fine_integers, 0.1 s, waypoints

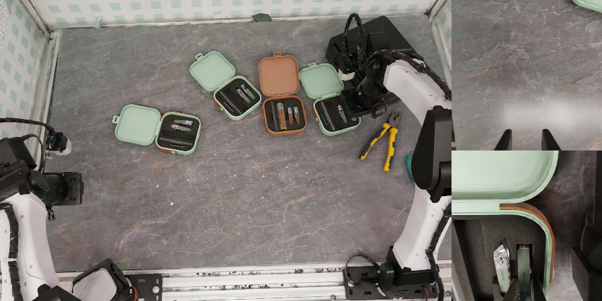R 416 -280 27, 8 3 -100, 26 -97 -1, 11. L 217 393 101, 34 -1 -94, -1 -100 0, 27. Camera -20 47 880, 37 1 -93, -3 -100 -2
41563,-28022,2657,-30938,-4010,-1348,1107,21739,39342,10100,30895,-139,5346,2709

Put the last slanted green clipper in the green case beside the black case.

42418,-27725,2735,-30787,-3987,-1839,2288,21803,39373,10128,30874,-186,5283,2774
